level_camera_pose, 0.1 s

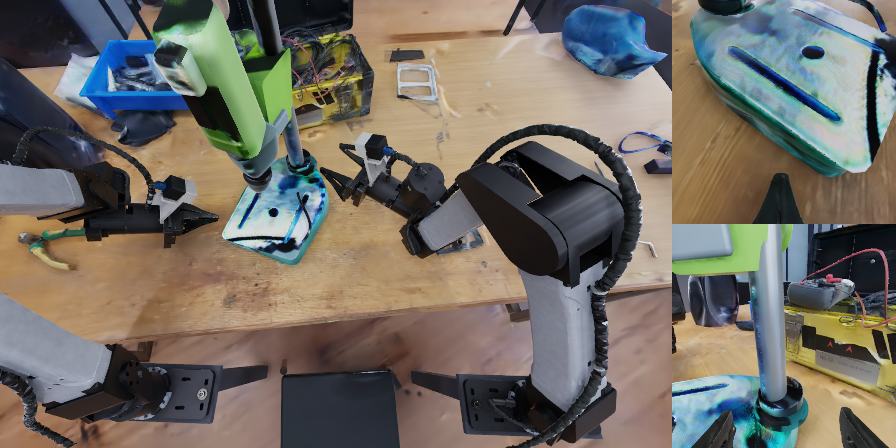R -7 457 356, -84 -9 54, 54 1 84, 67. L -265 527 263, 83 50 25, 30 -2 -95, 0. Camera 557, -1 90 43, 100 1 0
R498614339416491554554501584067 L434632316583550525530498405000

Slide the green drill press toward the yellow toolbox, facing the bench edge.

R496615339416488553553501585067
